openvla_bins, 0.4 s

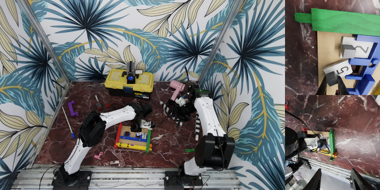R 169 131 784, -50 50 70, 85 44 29, 47. L -39 232 922, -2 62 78, -4 78 -62, 17. Camera 898, 2 -62 -79

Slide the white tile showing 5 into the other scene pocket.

128 128 128 128 128 128 135 128 130 126 128 128 128 45
